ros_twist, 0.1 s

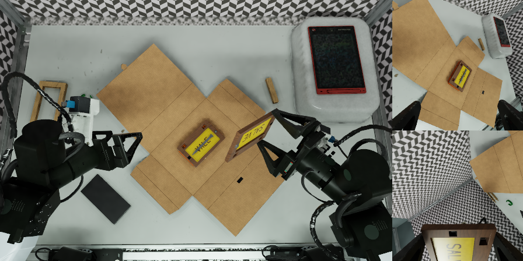R 298 -147 293, 70 66 -26, -51 21 -84, 80. L 298 162 244, 55 -55 -63, -18 -81 55, 91. Camera 155 7 851, 25 -1 -97, -1 -100 1

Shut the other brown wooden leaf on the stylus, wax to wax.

right_twist: {linear: {x: 0.008, y: 0.123, z: 0.025}, angular: {x: 0.10, y: -0.49, z: 0.38}}
right_gripper: {position: 0.065}
left_twist: {linear: {x: -0.070, y: -0.088, z: 0.062}, angular: {x: -0.51, y: 0.13, z: -0.18}}
left_gripper: {position: 0.092}
